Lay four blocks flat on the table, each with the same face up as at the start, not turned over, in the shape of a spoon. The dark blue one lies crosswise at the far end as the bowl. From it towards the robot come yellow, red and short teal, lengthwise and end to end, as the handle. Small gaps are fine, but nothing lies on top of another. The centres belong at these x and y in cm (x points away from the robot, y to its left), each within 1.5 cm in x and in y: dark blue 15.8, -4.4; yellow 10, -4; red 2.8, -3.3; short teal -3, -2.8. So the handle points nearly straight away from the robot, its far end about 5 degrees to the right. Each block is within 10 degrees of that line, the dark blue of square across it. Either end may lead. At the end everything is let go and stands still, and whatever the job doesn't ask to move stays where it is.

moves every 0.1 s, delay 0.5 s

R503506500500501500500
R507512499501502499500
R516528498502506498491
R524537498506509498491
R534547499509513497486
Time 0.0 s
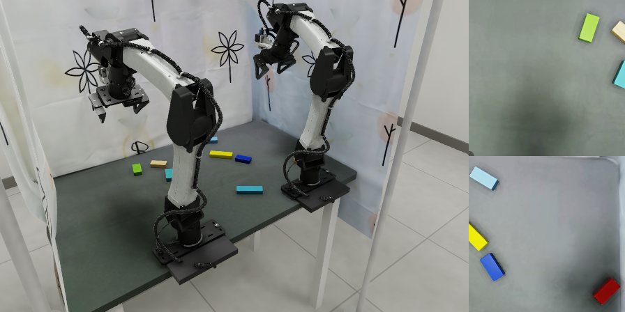C531 R534616578472589535580501561094 L425618495474589536581500559094

R537553504512516497491
R538556508514517497487
R538557511516517497491
R538556514517517497486
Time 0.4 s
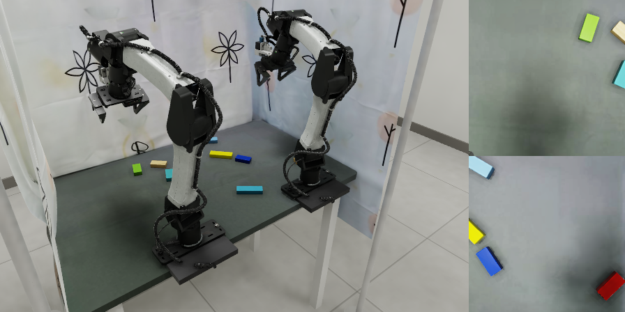C531 R538627576476592532581502558086 L425618495474589536581500559094

R539554515518517497490
R536548516518515498486
R532541517518513498491
R523524518517509498500
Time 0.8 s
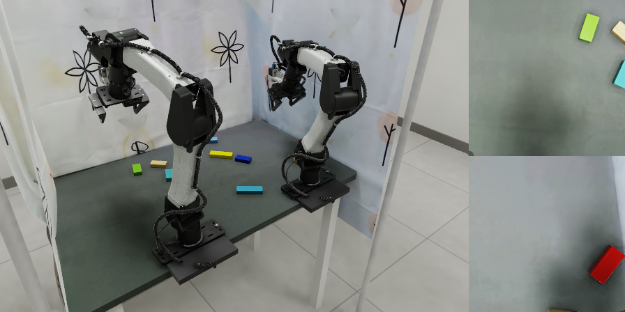C531 R551650571486591538589495545069 L425618495474589536581500559094

R516512519516505497500
R509497519513502498500
R505492515511501498500
R503491512508501499500
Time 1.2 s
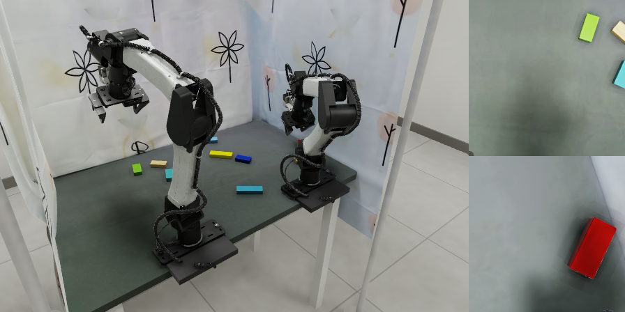C531 R563673570497589546596489527051 L425618495474589536581500559094

R502493508506500499500
R502495505504500499500
R502496504503500499500
R502497503503501499500
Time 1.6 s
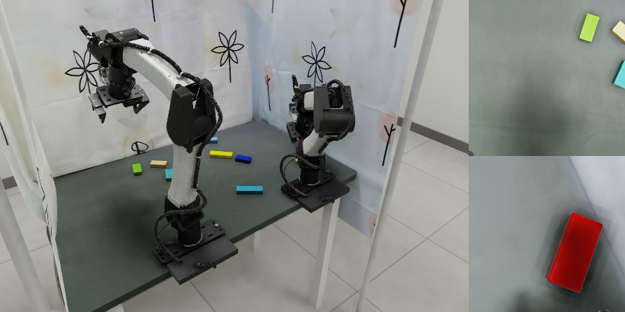C531 R566677572500584554597486522051 L425618495474589536581500559094

R502498502
R502499501
hold
hold
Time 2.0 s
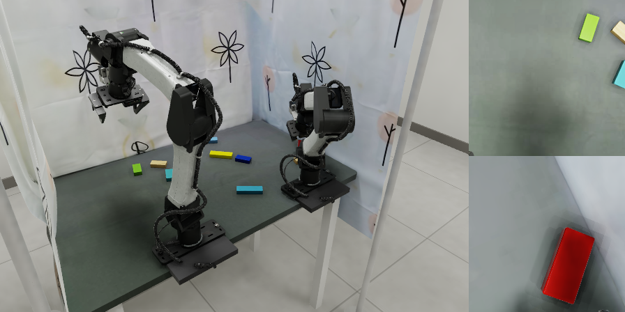C531 R566676574500583556596485522051 L425618495474589536581500559094

hold
hold
R503506505502500501500
R506511511505501501500
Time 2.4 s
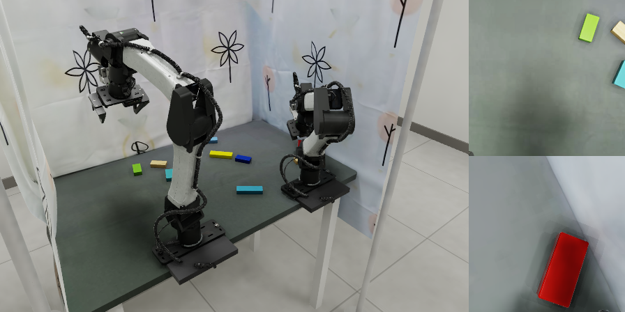C531 R567675574501581558596484521051 L425618495474589536581500559094

R507519516507500502500
R505520521509499502500
R500512519508497503500
R495500517508496503500
R493490515508496503500
R493492511506496503500
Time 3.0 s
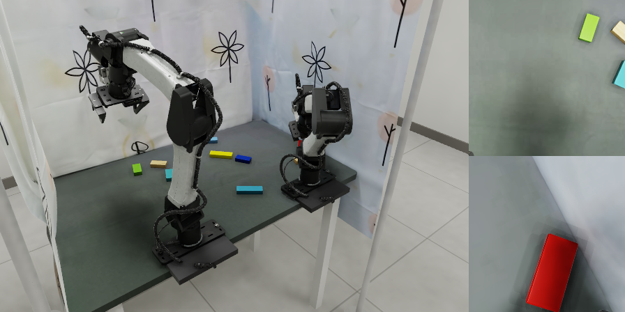C531 R570679576504579561597482516051 L425618495474589536581500559094

R493496506503496503500
R493498504502496503500
R494499502500497502500
R495500500
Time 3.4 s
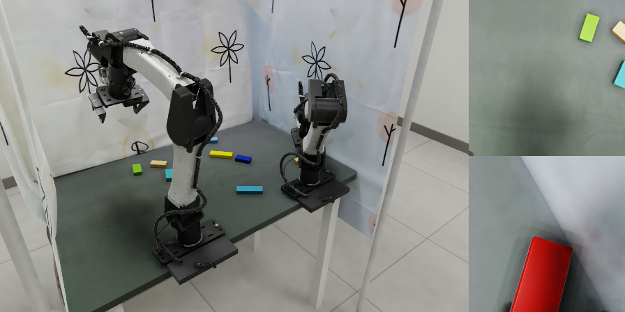C531 R572683578505577563597482515051 L425618495474589536581500559094

R497508497496499501500
R498514495493499501500
R499516496492500501500
R499512497494500500500
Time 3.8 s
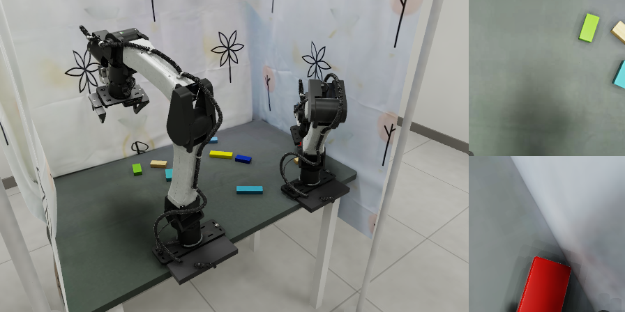C531 R571682580502575566597483517051 L425618495474589536581500559094

R500505500
R501500502
R501499502
hold
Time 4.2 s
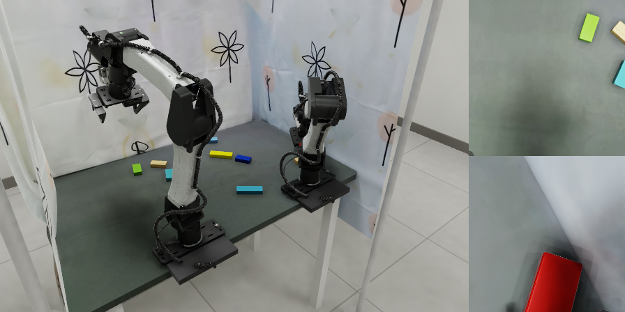C531 R570686579500579561597485519051 L425618495474589536581500559094

R500499501499500500462
R501499501499500499462
R501499501499500499480
R501498501500500499485
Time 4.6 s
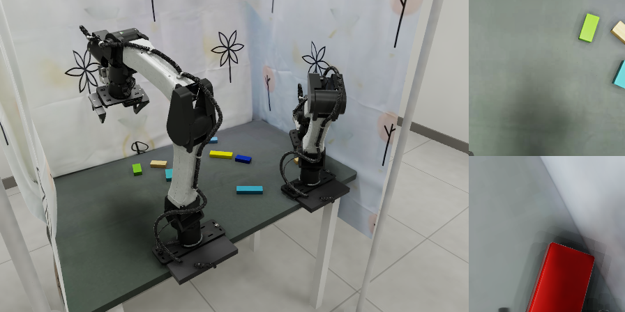C531 R570687578500580559597486519051 L425618495474589536581500559094

R501498501500501499485
R501498501500501499485
R499489499
R496480497
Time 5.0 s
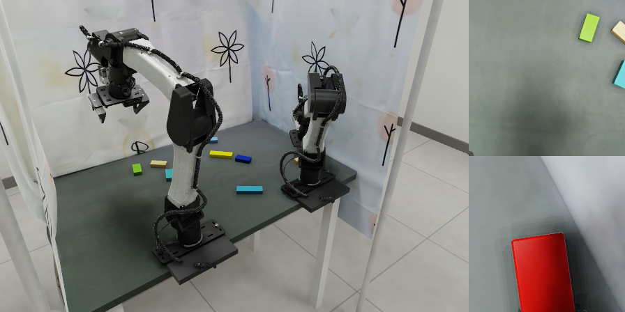C531 R570688578500581559597486519028 L425618495474589536581500559094

R490468492
R487462486
R488471480496503500490
R492484477494505500490
R500499479492506500490
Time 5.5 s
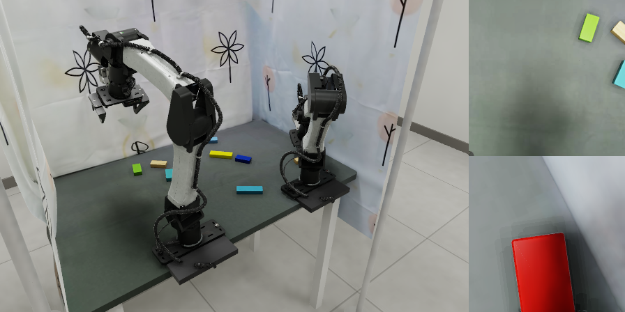C531 R569685579499580560597486520028 L425618495474589536581500559094

R504505484493506499490
R506503490496506499490
R505500494498504499490
R504498496499504499490
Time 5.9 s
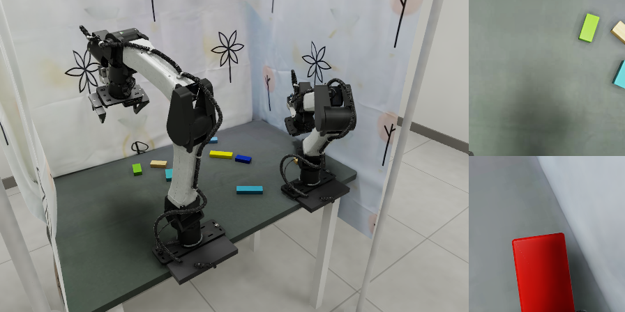C531 R563672578497577564596485523028 L425618495474589536581500559094

R504498497500503499490
R503497498
R502498499
hold
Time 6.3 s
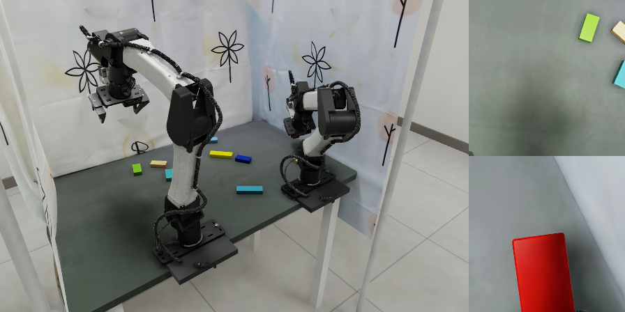C531 R563674575498581559597486522028 L425618495474589536581500559094

hold
hold
hold
R494497495499499500490
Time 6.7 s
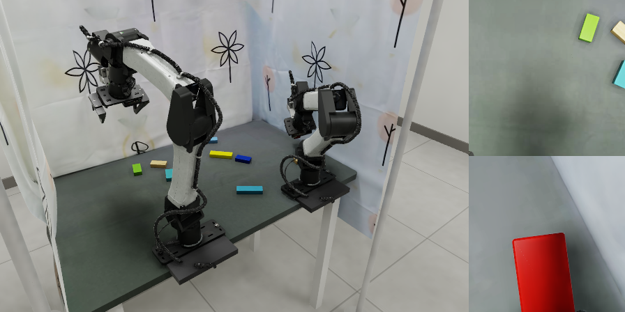C531 R564673574500581559597485519028 L425618495474589536581500559094

R488495490
R473496475498498501490
R463499461496499501490
R453503445493500502490
R453505438491504501490
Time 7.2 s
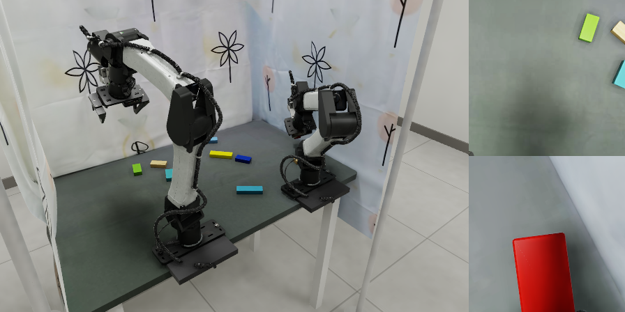C531 R564673574501581559597485519028 L425618495474589536581500559094

R455505436492508500490
R459507438493512498490
R460506442495514499490
R456503446497514501490
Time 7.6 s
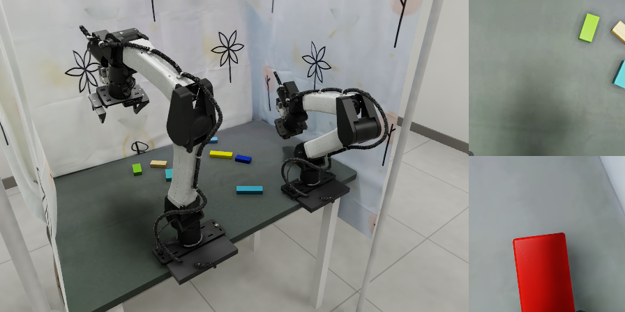C531 R547670564489581558593488534028 L425618495474589536581500559094

R453502447498512503490
R449501447498509503490
R448503446498506502490
R447505446497503500490
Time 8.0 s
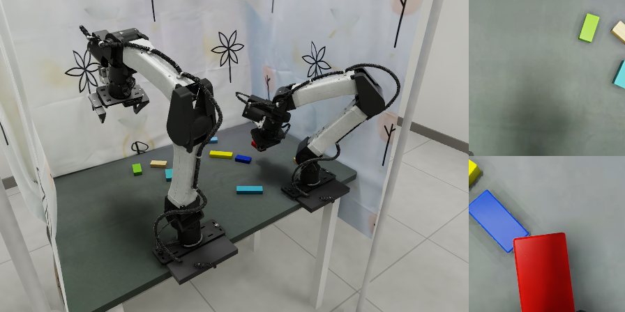C531 R525671540485587547589492545028 L425618495474589536581500559094

R454511450497501498490
R460517455497500497490
R476526469498500495490
R487532479499500494490
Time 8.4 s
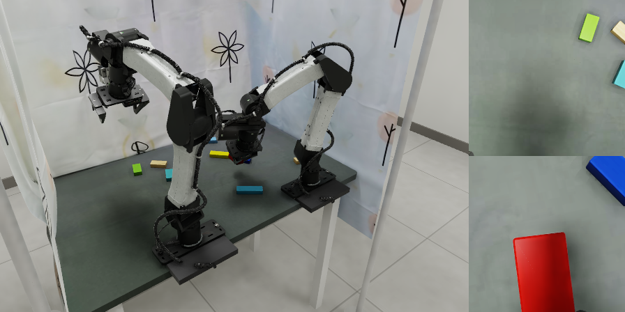C531 R503671519481588543590499543028 L425618495474589536581500559094

R498536491499501494490
R502536496499501496490
R504533498499501497490
R508534500500500496490
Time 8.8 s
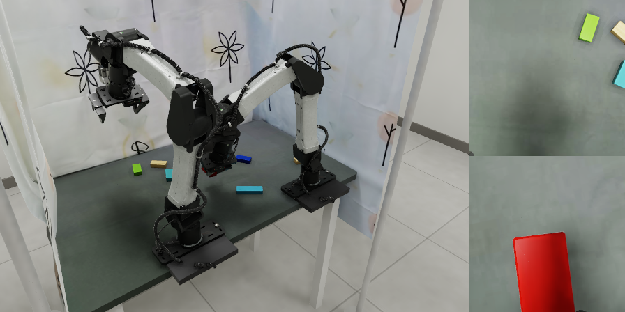C531 R485672502476589540589504545028 L425618495474589536581500559094

R511531502501500494490
R513526503501500493490
R513521504501500493490
R514519504501500493490
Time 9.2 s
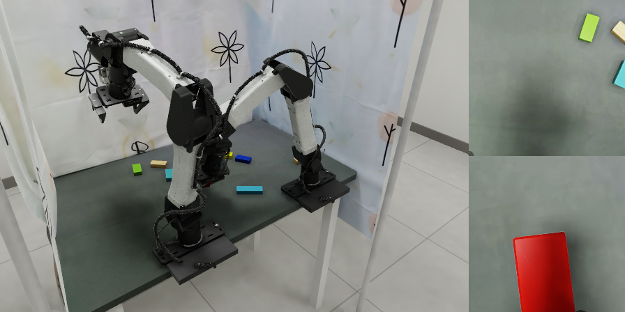C531 R482678499476589539590505544028 L425618495474589536581500559094

R514519505501500493490
R515520505501500492490
R513517504501500493490
R509511503501500495490
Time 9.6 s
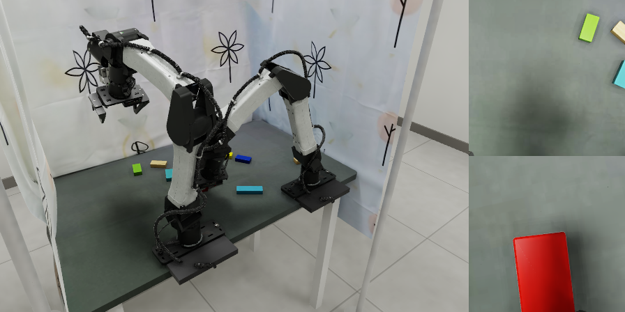C531 R481681499475589538590506544028 L425618495474589536581500559094

R504504502
R501501501
R501500501
hold
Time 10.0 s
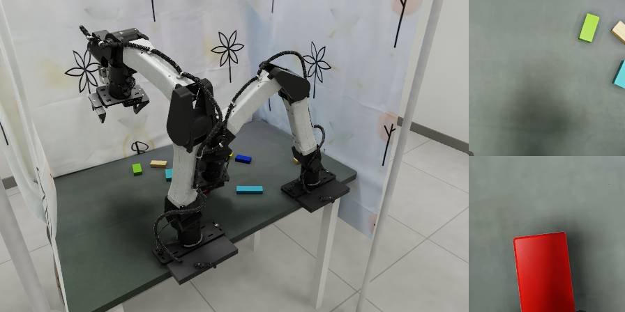C531 R484685499479590539590502544028 L425618495474589536581500559094

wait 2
R502504501501500498490
R503507502501500497490
R503506501501500497520
R502502501500500499520
R501499500500500500514
R501498500
R496482499499499505500
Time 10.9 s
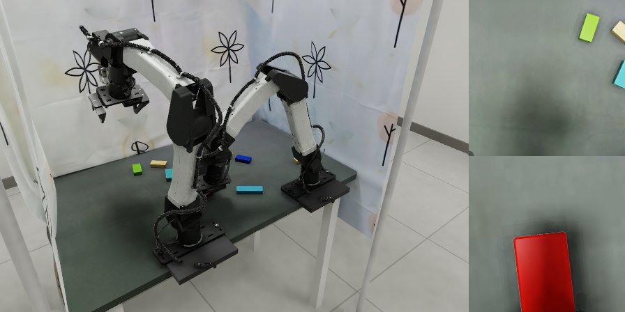C531 R485687500481590540590499544028 L425618495474589536581500559094

R492466499498498510500
R493454505498496506500
R496445512498494500500
R503456531498487492500
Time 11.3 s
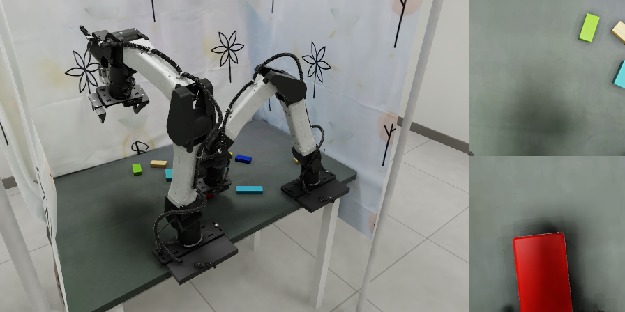C531 R485688500482590540590498544046 L425618495474589536581500559094

R508467547496481487500
R516478563494472484505
R521486568492464482505
R522491568490458481506
R518493566488454483500
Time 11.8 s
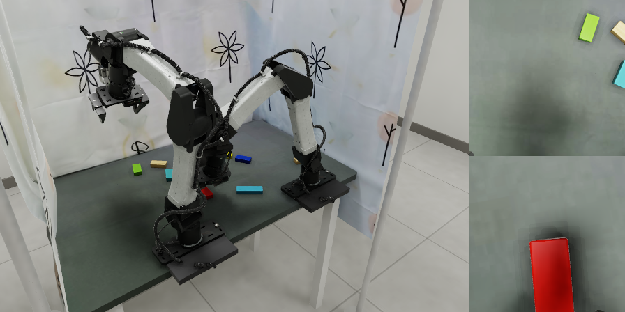C531 R483678503479591537588502547046 L425618495474589536581500559094

R517493564487451485500
R514491563485450488500
R507489557485452491505
R505492551485454492505
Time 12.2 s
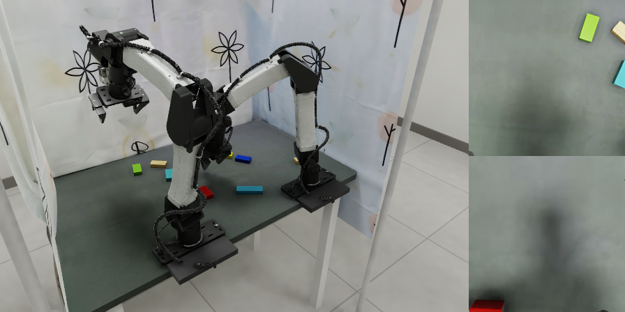C531 R487674528488596527577492563052 L425618495474589536581500559094

R505494532488462495500
R504493519490470497500
R502492504493479499500
R497491498495486501500
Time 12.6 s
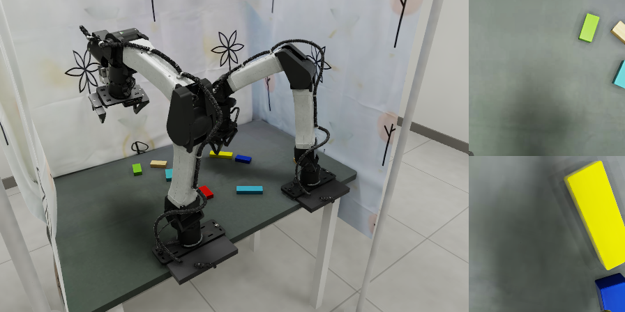C531 R494674553497599512549491587056 L425618495474589536581500559094

R496492496496492501500
R496492497497495502500
R495492498497497502500
R495493498498498502500
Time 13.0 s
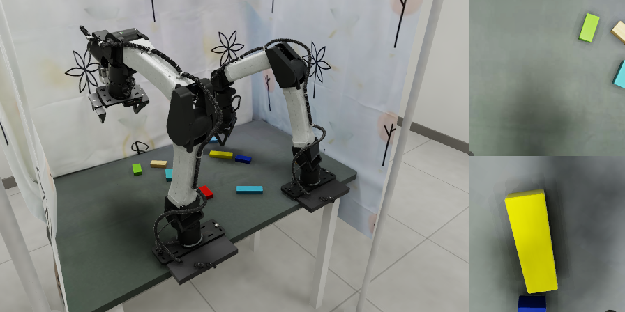C531 R496674564502600503523497597058 L425618495474589536581500559094

R496494499
R498497499
hold
hold
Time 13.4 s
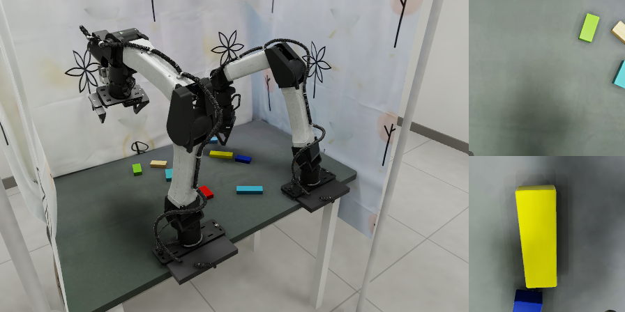C531 R496674563502600501517499599058 L425618495474589536581500559094

hold
hold
hold
R497515500
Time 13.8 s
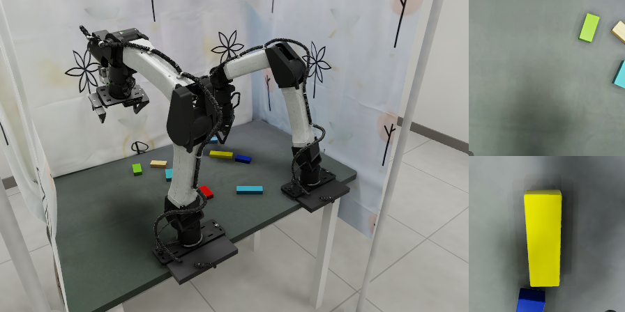C531 R495672563501600499516501599058 L425618495474589536581500559094

R494530500
R493541500
R494547500
R493540501
R492531502503500504500
R491519502503500504500
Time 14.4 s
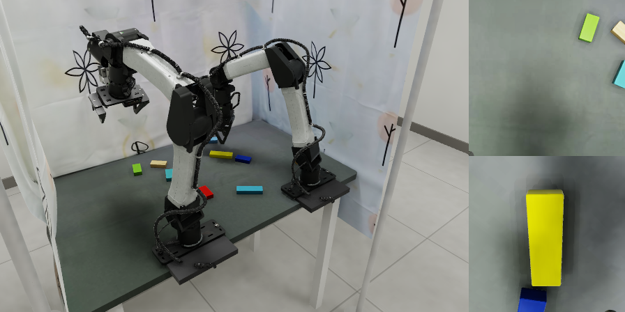C531 R494674563501600499516501599058 L425618495474589536581500559094

R493512501502500504500
R495509500502500503500
R496508499
R498508498
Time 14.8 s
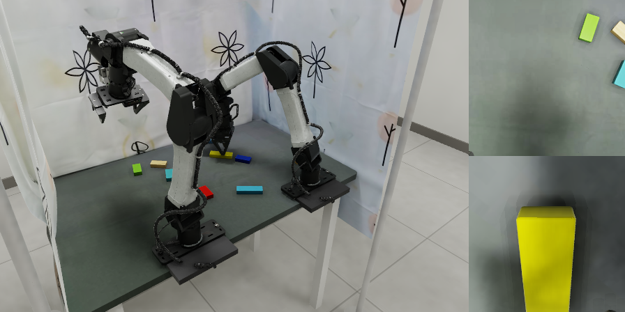C531 R495686563504600497516502599058 L425618495474589536581500559094

R499508498
R499506498501500501460
R498503499501500501460
R498501499501501501474
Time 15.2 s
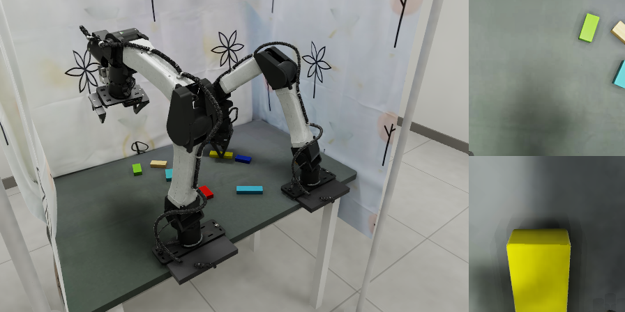C531 R493687564502600498516501599058 L425618495474589536581500559094

R499500500500501500487
R495482502503501505488
R491464505507500510488
R488451498505504508490
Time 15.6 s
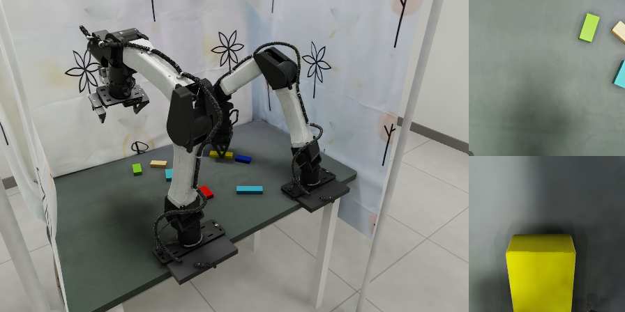C531 R494689563501600499515501599026 L425618495474589536581500559094

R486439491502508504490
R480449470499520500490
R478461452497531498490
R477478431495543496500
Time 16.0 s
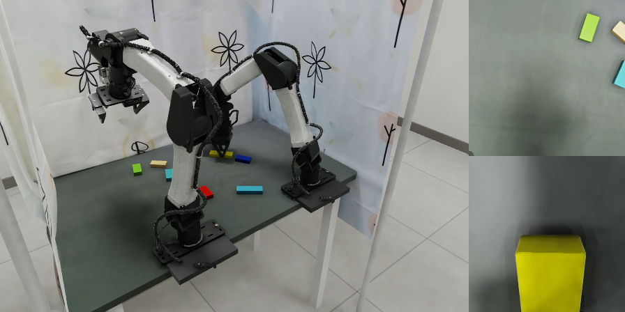C531 R493688563500600500516501599026 L425618495474589536581500559094

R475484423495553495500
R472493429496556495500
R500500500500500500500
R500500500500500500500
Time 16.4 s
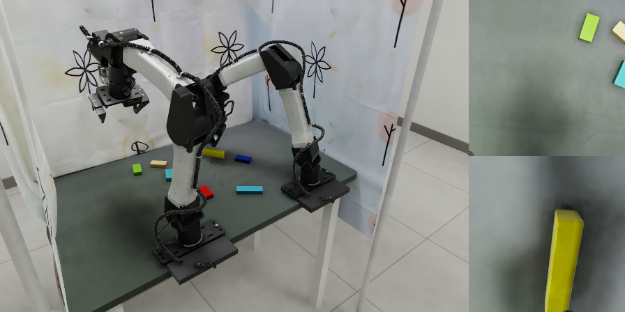C531 R483676556493600502527499596014 L425618495474589536581500559094

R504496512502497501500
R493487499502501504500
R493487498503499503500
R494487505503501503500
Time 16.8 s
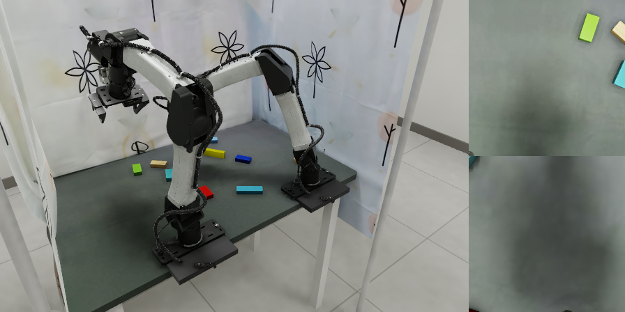C531 R474674531495600499556504583014 L425618495474589536581500559094

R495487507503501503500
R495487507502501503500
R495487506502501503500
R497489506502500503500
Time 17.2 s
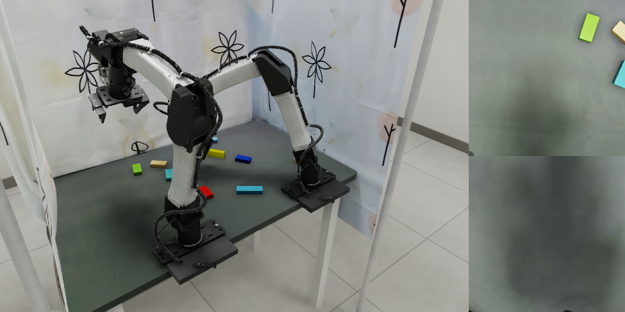C531 R476677534497600498554503584014 L425618495474589536581500559094

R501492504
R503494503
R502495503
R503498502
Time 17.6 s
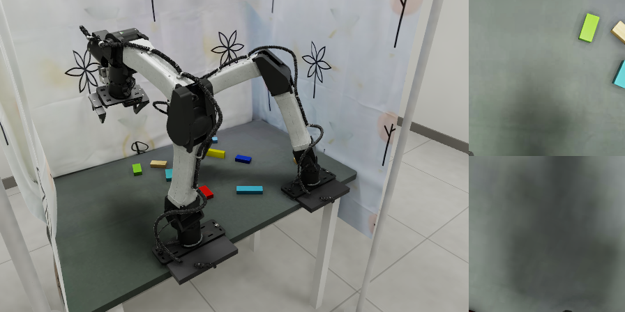C531 R475675534495600499554504584014 L425618495474589536581500559094

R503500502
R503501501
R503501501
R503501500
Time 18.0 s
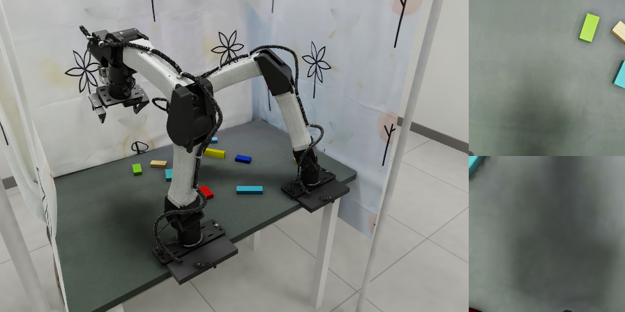C531 R474673534493600499554504584014 L425618495474589536581500559094

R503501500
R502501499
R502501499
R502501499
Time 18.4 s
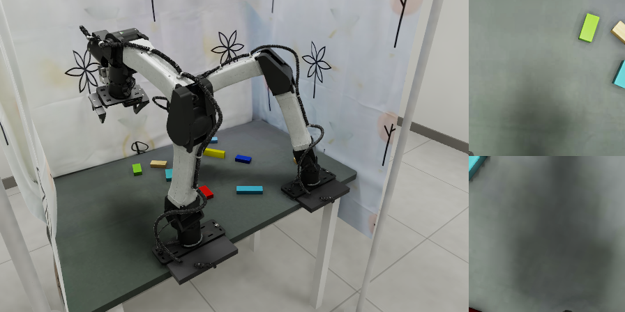C531 R474673535493600500554503584014 L425618495474589536581500559094

R504501505500499498500
R507501510500497498500
R514499526500492497519
R521498539500487496519
R526497547499483495528
R527496547499480495519
R520496534499482496510
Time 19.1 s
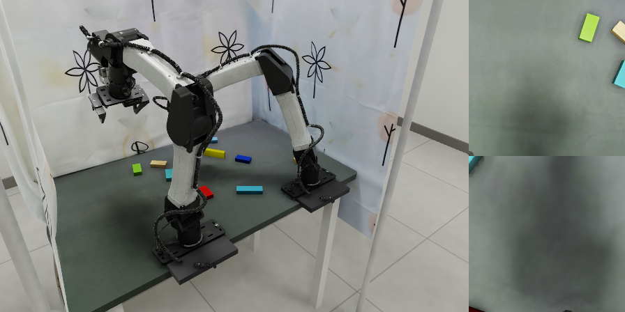C531 R475673536495600500553503585014 L425618495474589536581500559094

R511496523499484498500
R503497510499488499500
R498499502499492499500
R497500499499495500500
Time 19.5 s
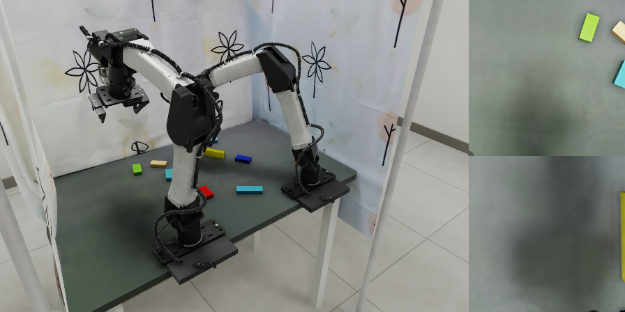C531 R483673551499600499545501589050 L425618495474589536581500559094

R496501499
R496501499
R496501499
R496501500
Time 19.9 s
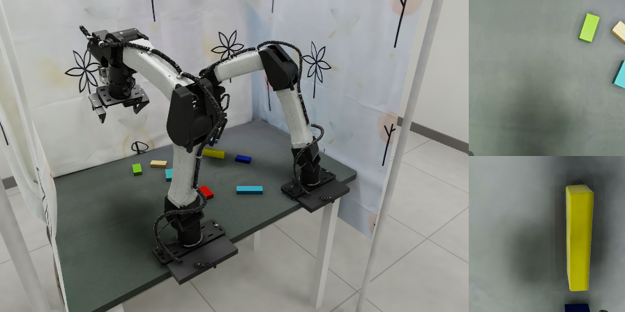C531 R487672557501600499535501594050 L425618495474589536581500559094

R497502500
R498503499
R499504498
R500504499
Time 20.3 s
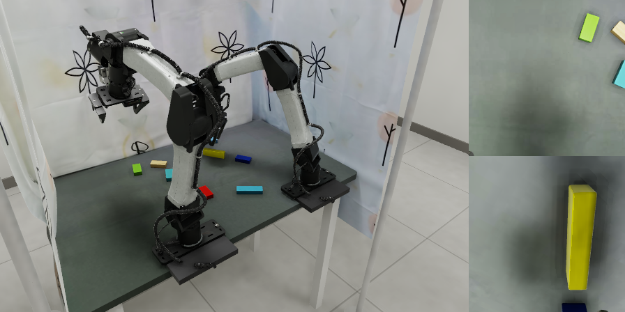C531 R487671557501600499533501595050 L425618495474589536581500559094

R500504499
R500504499
R500503500
hold
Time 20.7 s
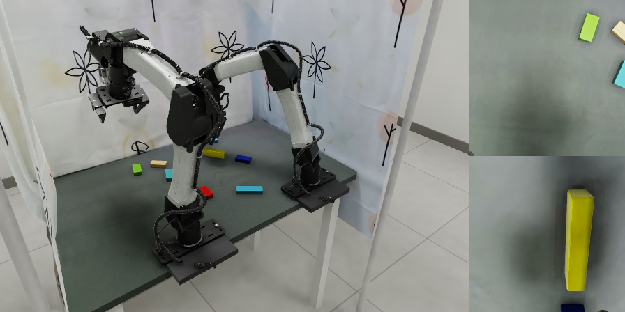C531 R486671557500600499532501595050 L425618495474589536581500559094

hold
hold
hold
R501504506
R503508513
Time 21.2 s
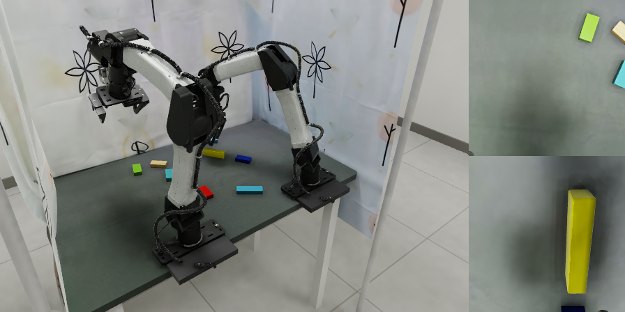C531 R486672557501600499532501595050 L425618495474589536581500559094

R503512518500499500510
R503514522501499500510
R499521516501498502506
R496526511502498503500
R494530506502498503500
R497534504
R497531503
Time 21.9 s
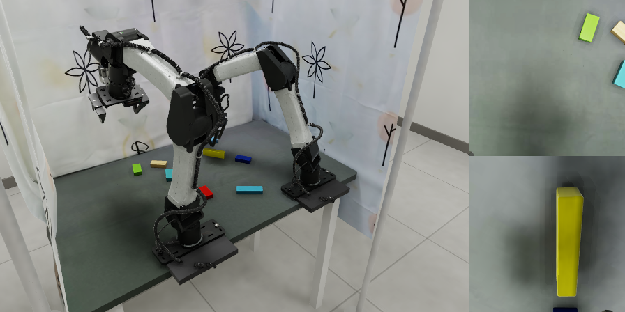C531 R488674561504600497533501594059 L425618495474589536581500559094

R497525504502500503500
R497517504502500503500
R497511504502500503500
R498509503
